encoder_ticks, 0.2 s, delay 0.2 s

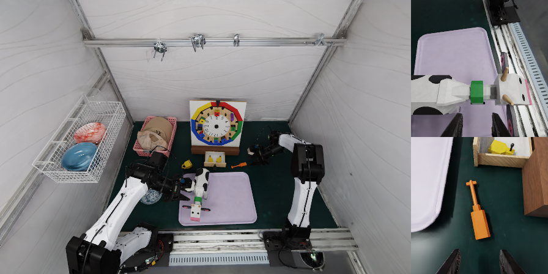R joints 0 126 90 -60 -44 -101, 393 -214 45, -3 71 -70, 100 4 0, 43. L joints -15 63 55 -71 49 80, 138 132 200, -10 -76 -65, -99 15 -2, 28. Camera -121 64 881, 64 -1 -77, -2 -100 0
2049,3487,3071,1365,1551,899,43,1872,2760,2678,1243,2604,2957,28

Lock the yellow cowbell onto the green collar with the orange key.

2073,3490,3035,1457,1550,951,43,1872,2760,2678,1243,2604,2957,28
